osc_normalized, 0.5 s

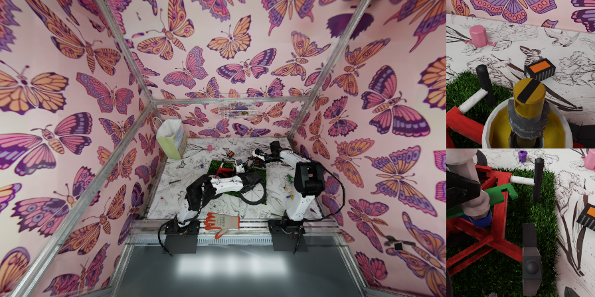R 377 -144 134, 10 87 -49, 99 -11 1, 44. L 328 -25 143, 90 27 -35, 28 -96 -1, 22. Camera -116 49 883, 64 1 -77, 0 -100 -2

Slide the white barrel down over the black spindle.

[0.016, -0.004, -0.057, -0.038, 0.008, -0.010, 0.05, 0.000, 0.000, 0.000, 0.000, 0.000, 0.000, 1.00]
